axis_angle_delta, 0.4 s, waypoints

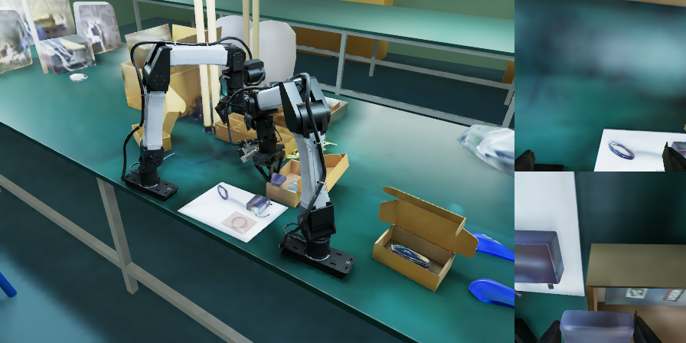R 176 -68 89, -3 -19 -98, 100 2 -4, 50. L 278 138 176, 4 1 -100, 5 -100 -1, 91. Camera -732 -579 785, 71 44 -55, 53 -85 0

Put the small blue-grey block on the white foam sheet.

right position: -5.2 6.3 -0.3; rotation: 0.81 -0.25 -0.53 2.8; gripper: 4.5
left position: 0.0 0.0 0.0; rotation: -0.36 -0.92 0.16 0.1; gripper: 9.2
